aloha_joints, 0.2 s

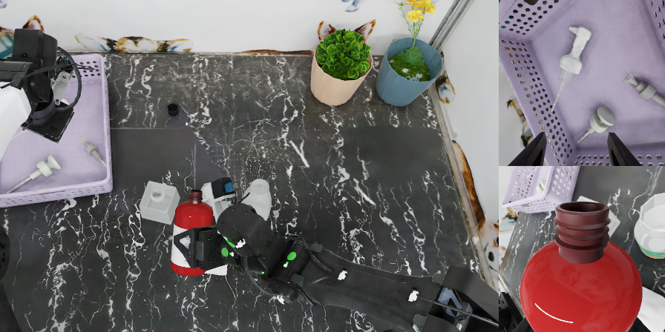R joints 52 87 42 8 -6 45, 238 38 98, 39 69 -61, 35 -72 -60, 65. L joints -2 118 104 -57 -19 22, 471 336 135, 32 31 -89, -28 -87 -40, 58. Camera -4 2 858, 45 -9 -89, -5 -100 7
[-0.035, 2.053, 1.814, -0.997, -0.332, 0.376, 0.63, 0.899, 1.524, 0.731, 0.147, -0.105, 0.779, 0.70]

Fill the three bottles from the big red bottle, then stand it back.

[-0.035, 2.053, 1.814, -0.997, -0.332, 0.376, 0.63, 0.823, 1.493, 0.763, 0.016, -0.265, 0.866, 0.27]
